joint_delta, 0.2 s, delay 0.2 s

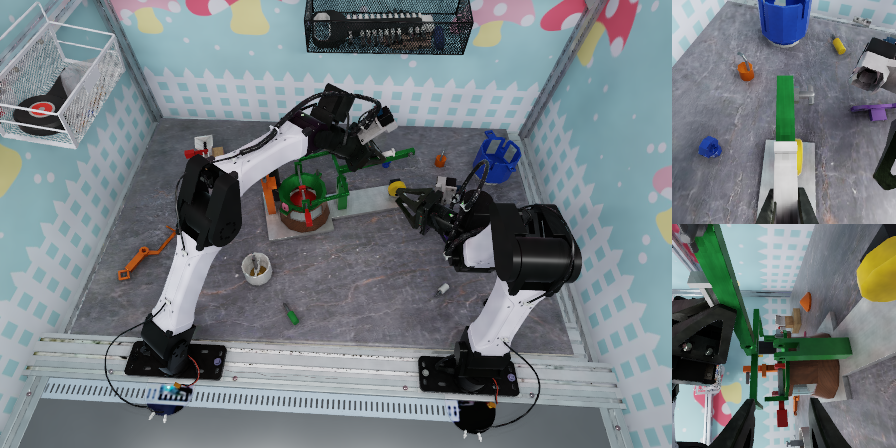R joints 1 102 27 65 -52 81, 369 -165 123, 59 80 -10, -3 -10 -99, 33. L joints -35 131 120 -32 29 24, 452 -110 169, 24 -76 -60, -95 -32 2, 12. Camera -198 -32 845, 56 2 -83, 5 -100 1

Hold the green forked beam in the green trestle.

R523572492657527583499 L502483496512538506488
